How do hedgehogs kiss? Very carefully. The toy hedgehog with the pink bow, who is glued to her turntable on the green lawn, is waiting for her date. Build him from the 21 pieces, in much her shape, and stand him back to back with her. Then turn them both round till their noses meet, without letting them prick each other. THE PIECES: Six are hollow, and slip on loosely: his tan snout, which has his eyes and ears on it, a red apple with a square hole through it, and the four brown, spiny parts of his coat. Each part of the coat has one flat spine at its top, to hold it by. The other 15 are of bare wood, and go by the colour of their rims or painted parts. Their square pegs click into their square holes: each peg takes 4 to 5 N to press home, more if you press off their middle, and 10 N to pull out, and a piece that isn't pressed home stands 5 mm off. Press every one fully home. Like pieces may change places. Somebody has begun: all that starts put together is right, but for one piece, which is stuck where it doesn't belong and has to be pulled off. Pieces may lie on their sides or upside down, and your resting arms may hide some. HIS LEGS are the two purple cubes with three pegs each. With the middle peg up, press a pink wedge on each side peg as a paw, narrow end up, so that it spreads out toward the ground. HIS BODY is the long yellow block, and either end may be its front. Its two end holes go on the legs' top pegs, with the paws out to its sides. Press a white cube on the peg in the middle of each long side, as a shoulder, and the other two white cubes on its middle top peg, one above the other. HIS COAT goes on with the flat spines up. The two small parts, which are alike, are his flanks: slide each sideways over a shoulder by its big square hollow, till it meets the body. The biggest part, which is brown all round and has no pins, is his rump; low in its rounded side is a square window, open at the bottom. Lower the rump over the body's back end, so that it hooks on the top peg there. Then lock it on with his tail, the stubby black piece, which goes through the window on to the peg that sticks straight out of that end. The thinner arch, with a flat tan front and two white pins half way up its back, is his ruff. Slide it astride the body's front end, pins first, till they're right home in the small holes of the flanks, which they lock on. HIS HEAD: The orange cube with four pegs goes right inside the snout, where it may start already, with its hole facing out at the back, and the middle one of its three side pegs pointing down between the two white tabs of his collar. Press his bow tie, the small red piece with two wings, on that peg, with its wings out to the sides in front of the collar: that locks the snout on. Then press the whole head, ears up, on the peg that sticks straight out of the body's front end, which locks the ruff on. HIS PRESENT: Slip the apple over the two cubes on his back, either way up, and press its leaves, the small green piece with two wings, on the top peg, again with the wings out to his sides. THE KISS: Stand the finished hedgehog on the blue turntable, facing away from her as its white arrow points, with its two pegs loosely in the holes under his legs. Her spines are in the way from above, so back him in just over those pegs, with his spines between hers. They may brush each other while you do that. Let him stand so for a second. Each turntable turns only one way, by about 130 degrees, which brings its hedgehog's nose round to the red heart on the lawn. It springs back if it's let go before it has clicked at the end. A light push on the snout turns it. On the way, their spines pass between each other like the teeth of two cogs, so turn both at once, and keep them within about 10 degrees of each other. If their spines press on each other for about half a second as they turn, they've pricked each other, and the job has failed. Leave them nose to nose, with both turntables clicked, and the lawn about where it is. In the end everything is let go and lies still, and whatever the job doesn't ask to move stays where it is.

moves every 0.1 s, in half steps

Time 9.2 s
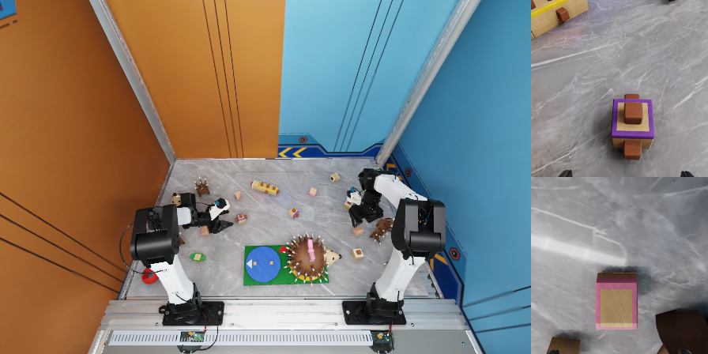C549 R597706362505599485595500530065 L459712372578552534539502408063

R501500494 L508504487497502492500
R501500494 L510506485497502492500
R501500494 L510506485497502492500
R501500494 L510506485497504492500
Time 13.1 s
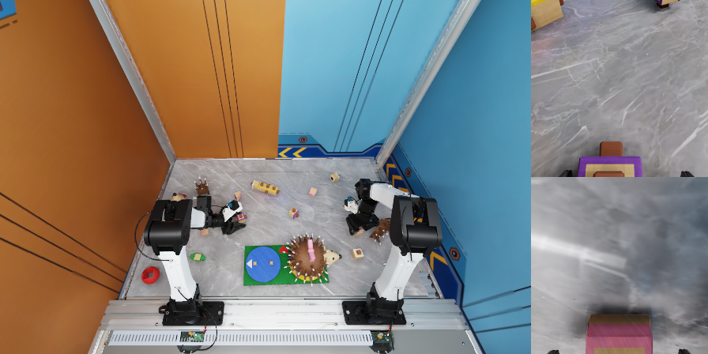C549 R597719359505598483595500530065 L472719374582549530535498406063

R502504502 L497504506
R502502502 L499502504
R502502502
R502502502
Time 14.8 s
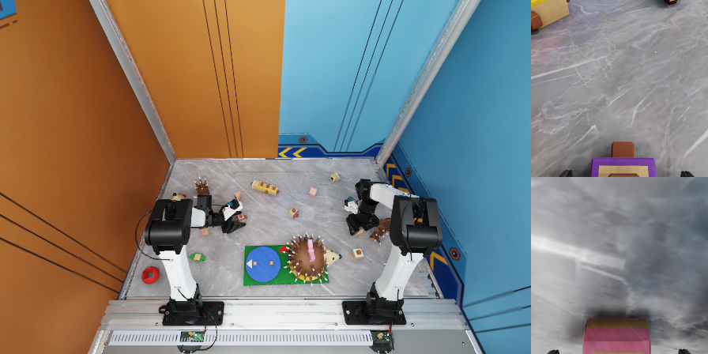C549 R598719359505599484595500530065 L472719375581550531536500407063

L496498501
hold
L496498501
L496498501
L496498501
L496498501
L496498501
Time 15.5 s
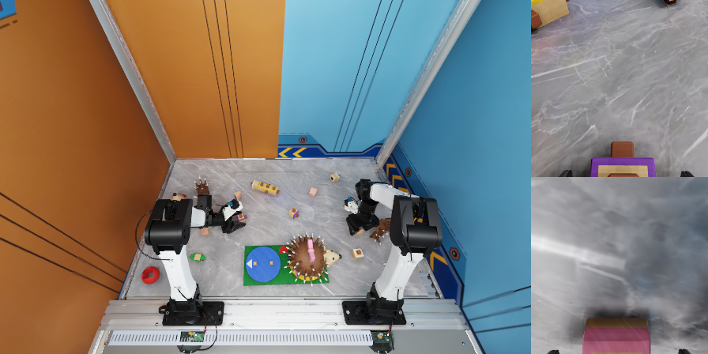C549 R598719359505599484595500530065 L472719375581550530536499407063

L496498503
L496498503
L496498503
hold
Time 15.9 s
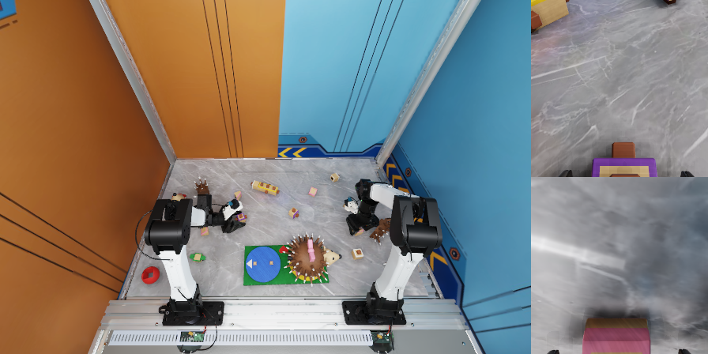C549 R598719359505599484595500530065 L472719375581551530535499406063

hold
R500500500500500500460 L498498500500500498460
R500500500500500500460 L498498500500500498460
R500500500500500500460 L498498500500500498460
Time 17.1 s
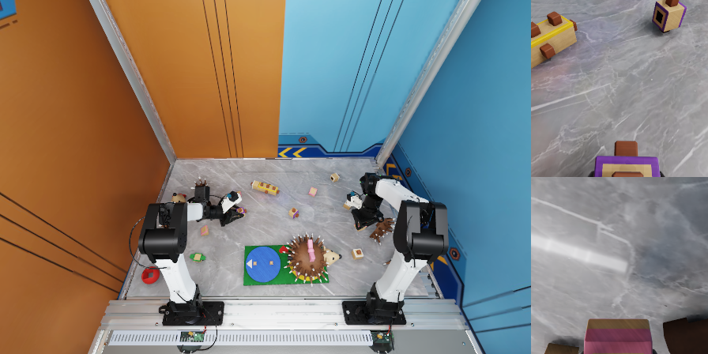C549 R596708359500599487594504533031 L473706377582550527533496406023

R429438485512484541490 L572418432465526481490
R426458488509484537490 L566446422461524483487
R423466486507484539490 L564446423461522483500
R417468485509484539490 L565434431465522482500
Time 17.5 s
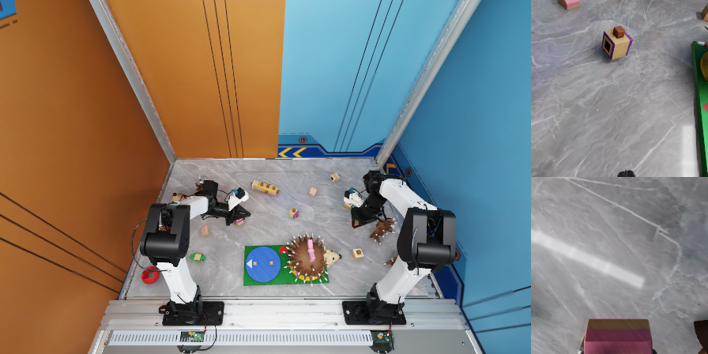C549 R589702357485599491591517539031 L483700368588547508521478405000

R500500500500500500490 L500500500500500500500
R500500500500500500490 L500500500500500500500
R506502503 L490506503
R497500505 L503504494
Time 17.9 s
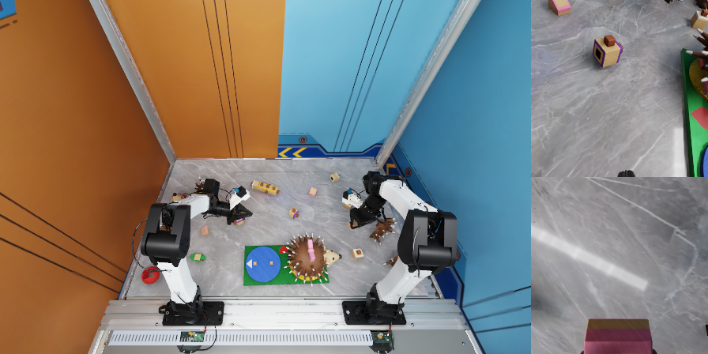C549 R588702357484598491590518541031 L483698368589546507520476405000

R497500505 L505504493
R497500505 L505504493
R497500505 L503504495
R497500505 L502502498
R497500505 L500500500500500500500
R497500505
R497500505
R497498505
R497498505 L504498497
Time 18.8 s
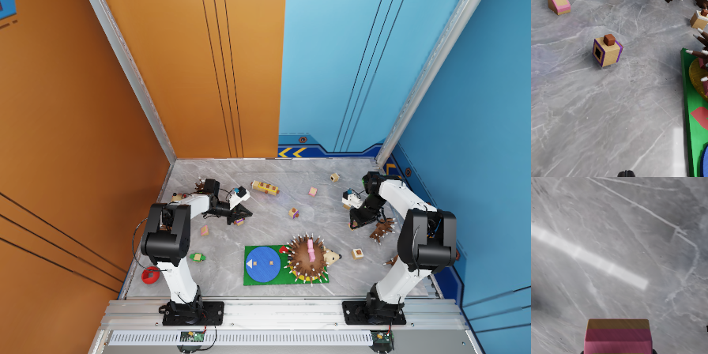C549 R588702356484598491590518540031 L483698368588546507520476405000

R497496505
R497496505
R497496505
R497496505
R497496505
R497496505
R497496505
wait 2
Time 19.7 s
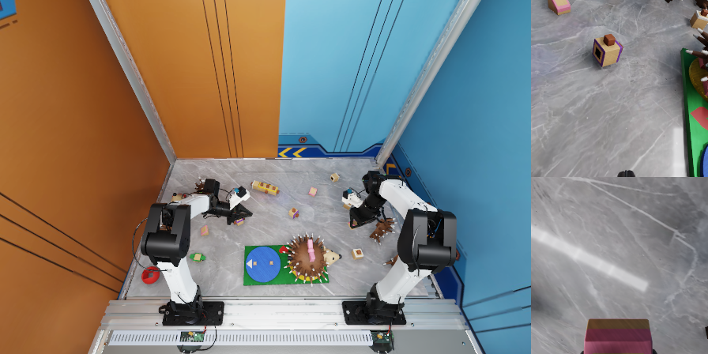C549 R587702357484598492590518540031 L483698368588546507520476405000

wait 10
L471508496505492503514
L442518492509482507510
L436518492511480507507
L423520500517476510522
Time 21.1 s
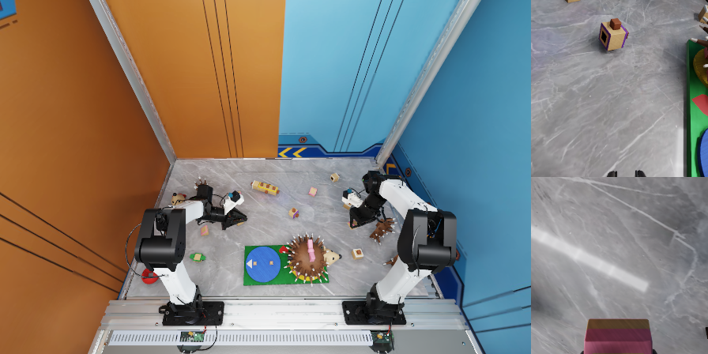C549 R587701357483598492590518540031 L478700365587547512526476406011

L422520503522476511523
L425522500522478511512
L421524501522476513524
L422524503524476515524
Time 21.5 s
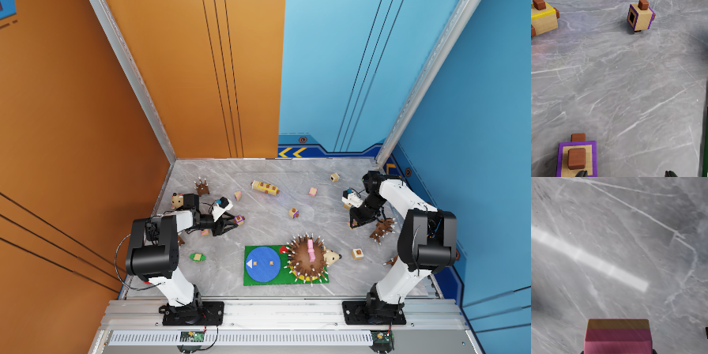C549 R587701357483598492590518540031 L465704363582549529540485410051

L423524500522478515512
L447532509520478515505
L470536516516480516500
L484536518514484512500
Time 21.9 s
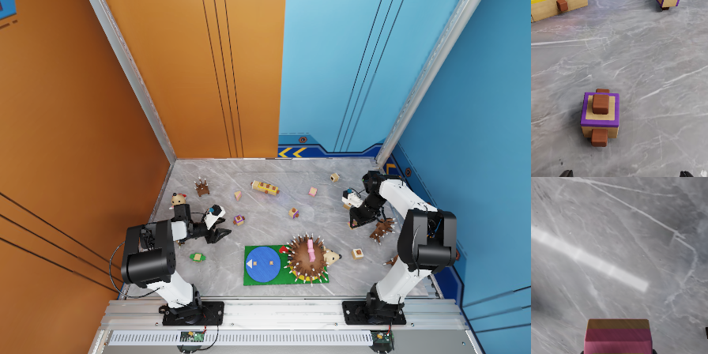C549 R587701357483598492590518540031 L457710361576551541551493414062

L494526529510486511500
L502518532509492507500
L508520527503494506500
L507526519498494502500
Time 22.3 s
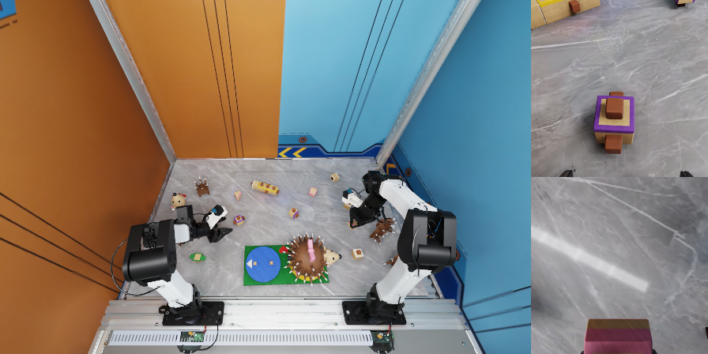C549 R587701357483598492590518540031 L458711364573551545553499415062

L504524514496494503500
L502512514500496502500
L502500514502500502500
L499502510
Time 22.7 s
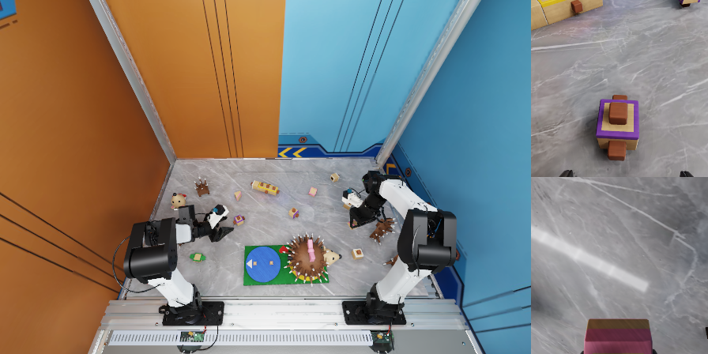C549 R587701357483598492590518540031 L459712365573551546554499416062

L499502510
L499502510
L499502510
L499502510
L499502510
L499504508
L499506504
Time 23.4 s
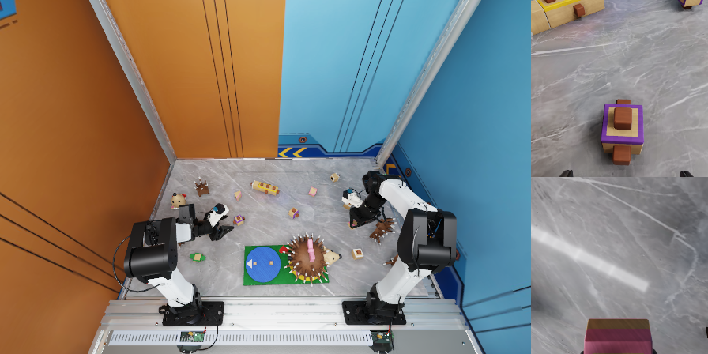C549 R587701357483598492590519540031 L459711366573550547554500416062

L498508500
L498506500
L498506500
L498506500
L498506500
L498504500
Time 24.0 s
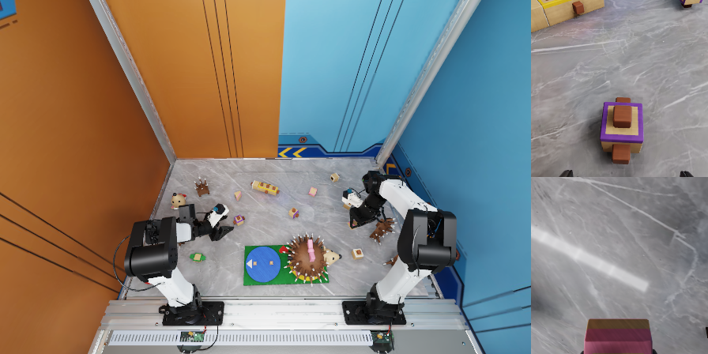C549 R587701357483598492590519540031 L459712366573551546554499416062

hold
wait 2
L516512512
L529520520500504500500
L536524527
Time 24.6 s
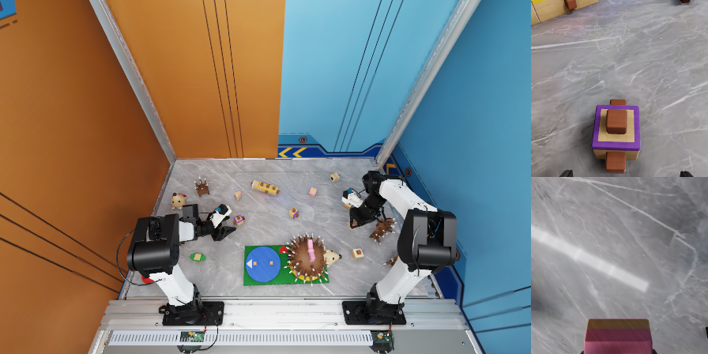C549 R587701357483598492590519540031 L461714367573551544552499415062

L530516530504502499500
L520506530506500499500
L516502528506498499500
L513502524506496499500
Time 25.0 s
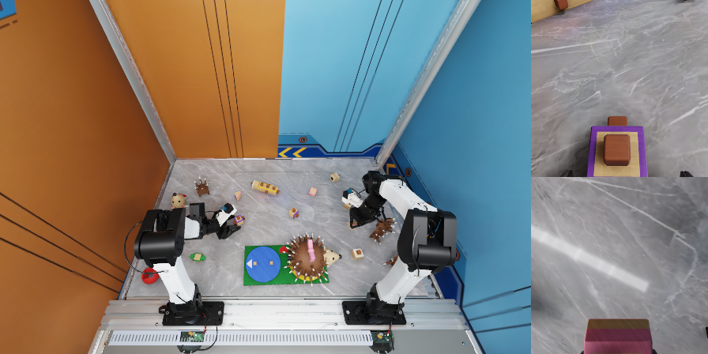C549 R587701357483598492590519540031 L466717370574552542550499413062

L515502518
L512504516
L512504515
L512506515
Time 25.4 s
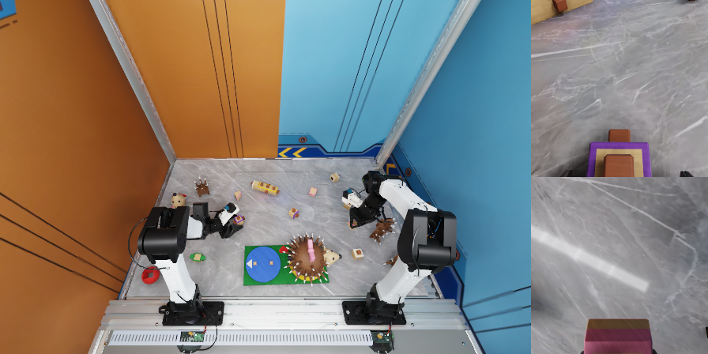C549 R587701357483598492590519540031 L468719372574551543551500414062

L508502513
L504498512
L501494510
L501494508
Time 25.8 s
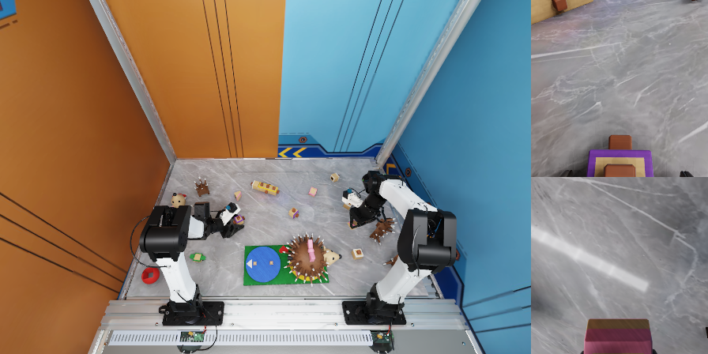C549 R587701357483598492590519540031 L469719372574551544551500414062

L501496508
L501496506
L501496506
L501496506
L501496506
L501496506
L501496506
L501496506
L501498504
hold
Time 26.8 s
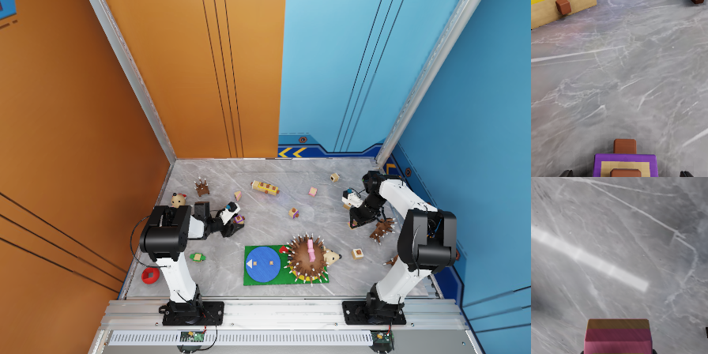C549 R587701357483598492590519540031 L469719373574551545552500414062

hold
hold
hold
L500502498498500500460
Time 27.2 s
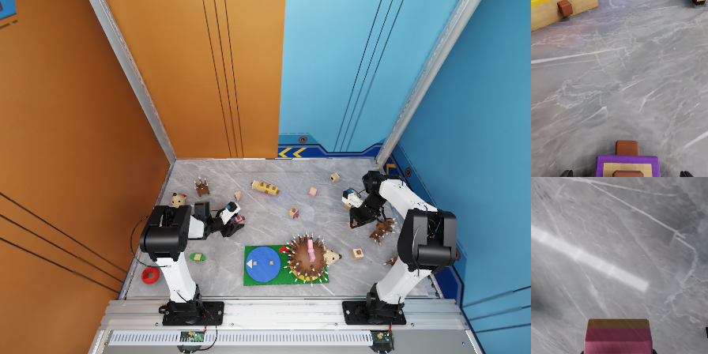C549 R587701357483598492590519540031 L469719373574550545552501414053

L500502498498500500460
L500500498498500500460
L500500498500500500470
L502500498498500500470
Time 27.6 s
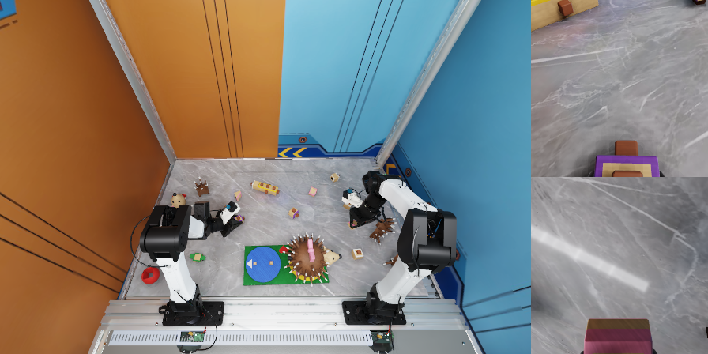C549 R587701357483598492590519540031 L469719373574551545552501415031

L502500498498502498470
R473488496504494512490 L501470496
R446476491507490525490 L501440494
R446474489510488527490 L501436492
R431464485512484533490 L512420486493510493490
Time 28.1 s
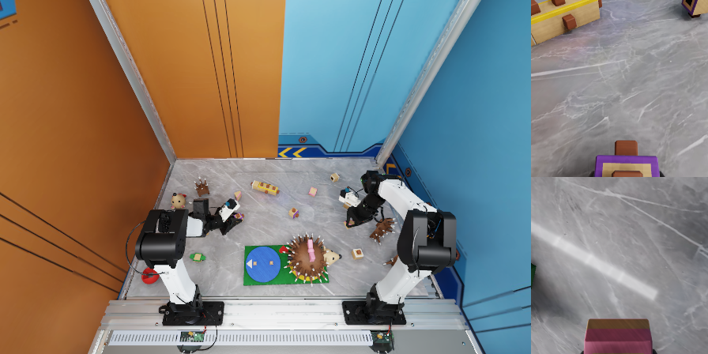C549 R582700357475597493587525543031 L469713374574551545552500415031

R422456478515482538490 L525422474480520489490
R435464479512484533490 L524442470478520489490
R430464477513484535490 L542442454476526485490
R426462478513484537490 L556446436471530482490
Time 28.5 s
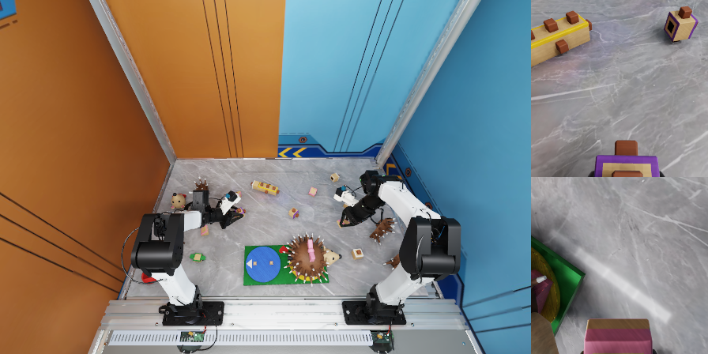C549 R573695355461592496579536549031 L472705373578551535546491412031

R433468481512486533490 L554450440476528483490
R427462484515484536490 L557440442477528481490
R423458484518484540490 L559434442477530479490
R434464487517484534490 L552440449481526480490
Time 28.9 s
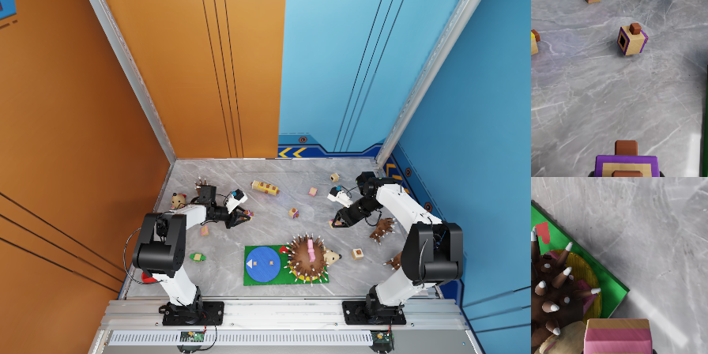C549 R563691353447585496570546555031 L481699367585550519534478409031

R430460487517484538490 L555434446479528479490
R426456488520484540490 L556434438475528477490
R434462487517486536490 L549436445477524479490
R430458487519486538490 L553434442475526477490
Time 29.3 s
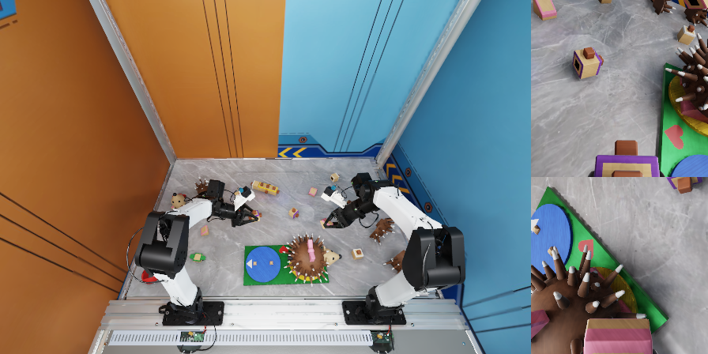C549 R554686351435576496558553561031 L490692362589545504521467408031

R426454488520486542490 L552434438471526478490
R434458489519488538490 L547438445473524479490
R430454489518486540490 L551440443469526478490
R426450490520486542490 L552442440465526477490
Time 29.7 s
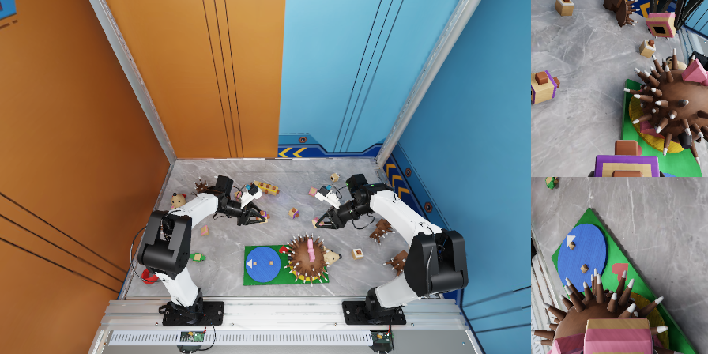C549 R544682349424565495545558568031 L498684356592538490507458410031

R434456491517488538490 L545450445467524480490
R428452488518488542490 L545444445467524480490
R428450490518488544490 L541442448467522480490
R436454490517490538490 L533448457471518482490
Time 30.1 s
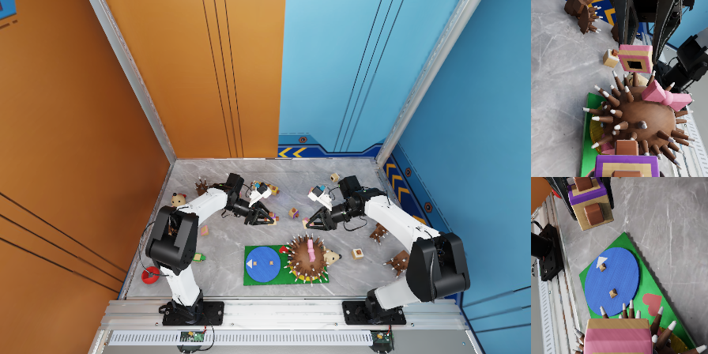C549 R534678346415552493531561573031 L506679351592531475494448415031

R441458496519490538490 L518462465478512485490
R445462499519492536490 L503474477482506488490
R447466499519490534490 L498480484486504490490
R454468500516490530490 L498480488491502491490
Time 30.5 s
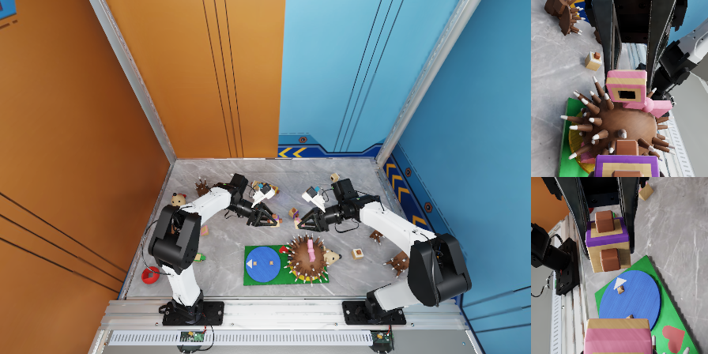C549 R526676346409541491521562576031 L508677348592527470490444418031

R468468502515494524490 L499480490493502491490
R474476502515496518490 L499480490493502491490
R476484499512496513490 L497480490493502491490
R475486497510496511490 L497480490493502491490
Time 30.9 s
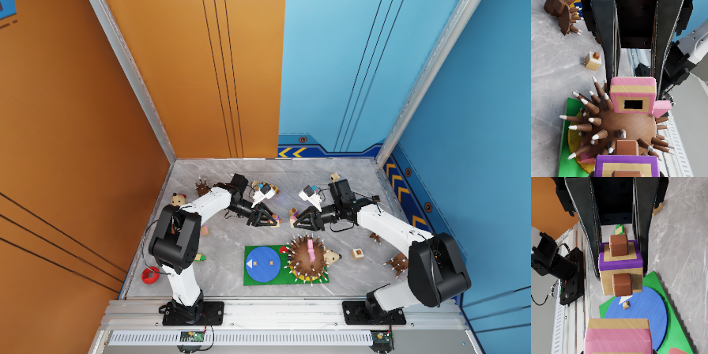C549 R522674346407536491516561578031 L508677348592527470490443418031

R476486499510496511490 L497480490493502491490
R478492499509498509490 L499480492493502491490
R480496499509498507490 L499480492495502491490
R486496498507498507490 L497480492495502493490
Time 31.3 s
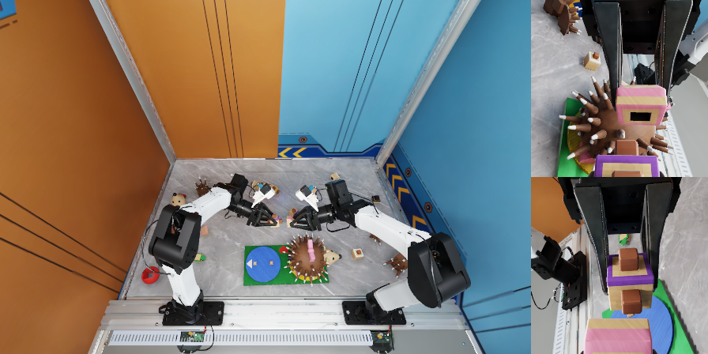C549 R519674346406534491514561578031 L508677348592527470490443418031

R490496501507500505490 L497480492495502493490
R494498501507500505490 L497480492495502491490
R496500501506500503490 L499482492495502491490
R496500499508498503490 L499482492495502493490
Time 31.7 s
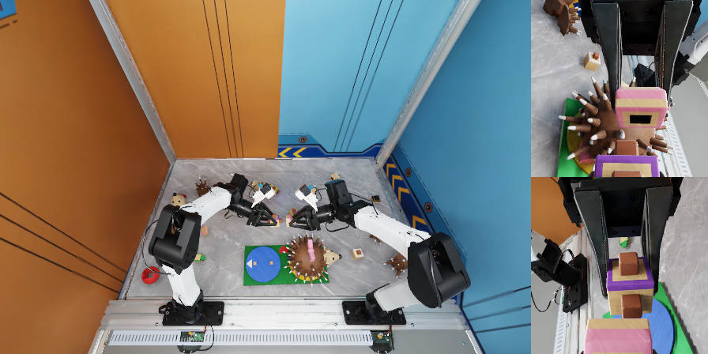C549 R519673346406533491514561578031 L508677348592527470490443418031

R496500499508498503490 L499482492495502493490
R496500499508498503490 L497482492495502493490
R496500499508498503490 L497482492495502491490
R496500499508498503490 L497482492495502493490
R496500499508498503490 L497482492495502493490
R498500500506500503490 L497482492493502493490
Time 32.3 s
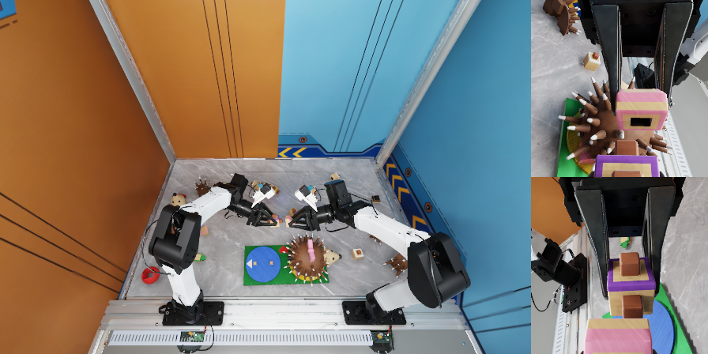C549 R518674346406533491513560579031 L508677348591527470490443418031

R500498500506500503490 L497484492495502491490
R500496502 L499484492495502491490
R500494502 L499484492495502491490
R500494500 L499484492495502493490
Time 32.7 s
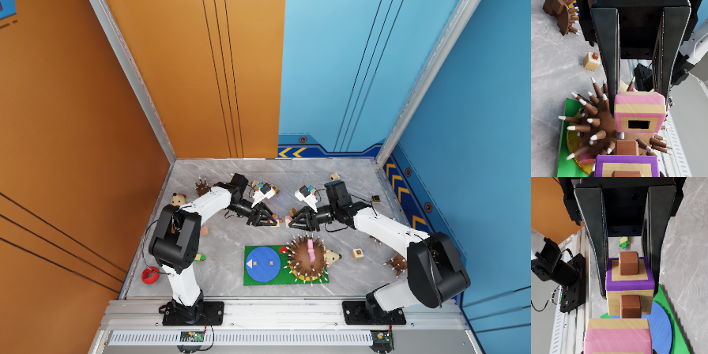C549 R518674346406532491513559580031 L508677348591527470490443418031

R500494500 L497484492495500491490
R500496500 L497484492495500491490
R500496500 L497484492493500493490
R500496500 L496484488493502493490
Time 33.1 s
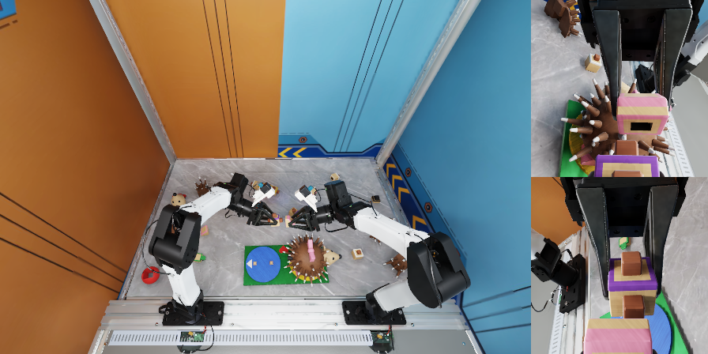C549 R518674346406532492513559580031 L508677348592527470490444418031

R500496498 L496486486491502493490
R502496498 L496486486491502493490
R502496498 L496484488493502493490
R502496500 L496484488493502493490
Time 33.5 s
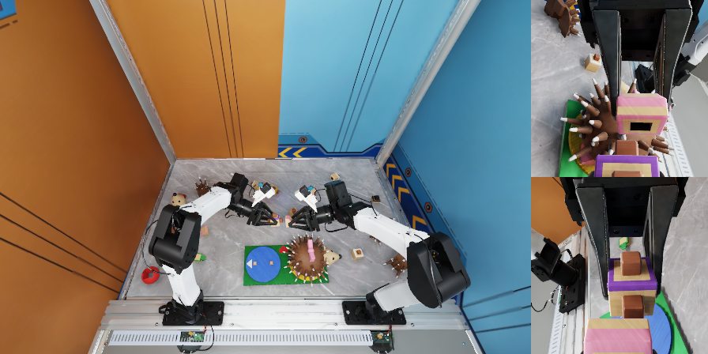C549 R518674346406532492513559580031 L508677348592527470490444418031

R502496500 L496484488493502493490
R500496500 L496484488493502493490
R502496500 L496484488493502493490
R502496500 L497486490495502493490
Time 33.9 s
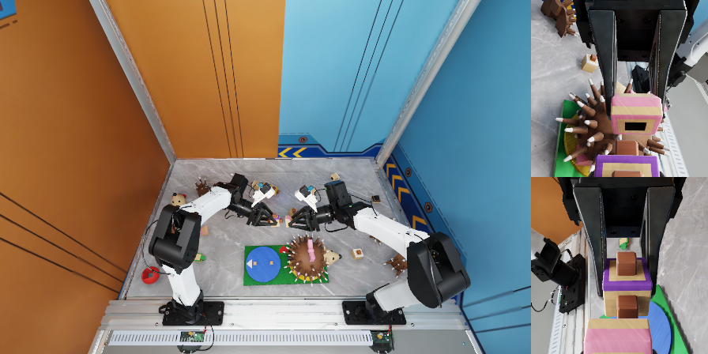C549 R518674346406532492513559580031 L508676347592525469489442419031

R502496500 L497488492495500495490
R502496500 L497492496
R502496500 L498494498
R502496500 L498496498
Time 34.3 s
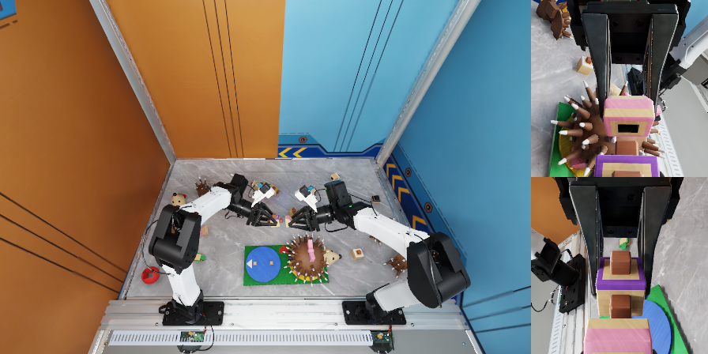C549 R518674346406532492513559580031 L508675347592524469488441420031

R500496500 L498496498
R494496501 L498496498
R490496503 L498496498
R487498506 L498496498
R489498506 L498496498
R493500507 L498496498
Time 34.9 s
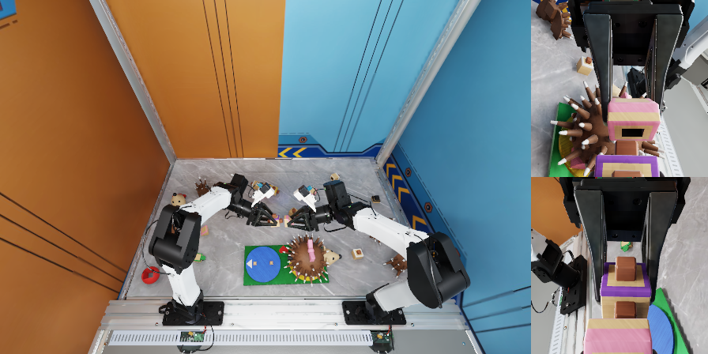C549 R517673346405531491512558581031 L508675347592523469488441420031

R495502507 L498496498
R497502506 L498498498
R497502506 L498498498
R497502506 L498496498
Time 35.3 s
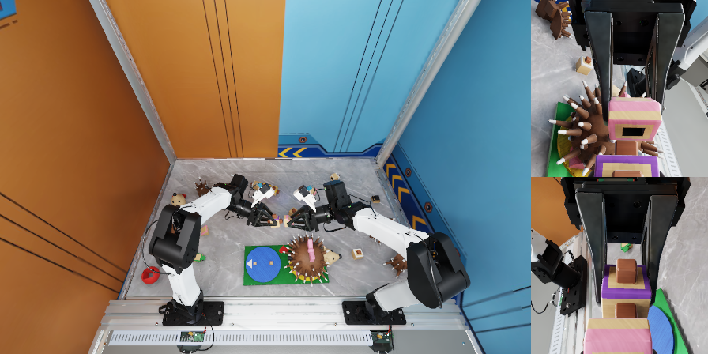C549 R517673346405531491512558581031 L508675347592523469488440421031

R497504506 L498496498
R497504506 L498496498
R497502506 L498496498
R497504506 L498494500
R497504506 L498494498
R497504506 L498494500
R497504506 L498494500
R497506506 L498496500
R497508508 L498496500
R499506506
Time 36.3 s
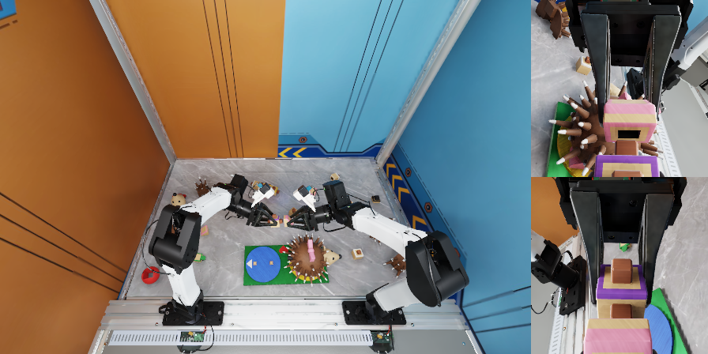C549 R517674346406532491512559580031 L508675347592523469488440421031

R499502506
R499500504
R499500504
R501500504
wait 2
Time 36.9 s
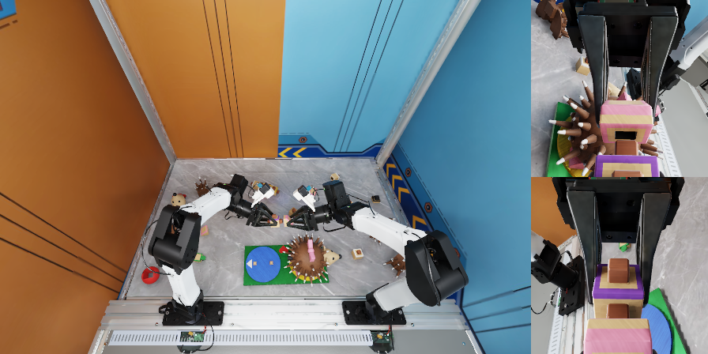C549 R517674347406532491512559580031 L508675347592523469488441420031

hold
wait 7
R496496501 L500500500
R490492501 L498498498
R492492501
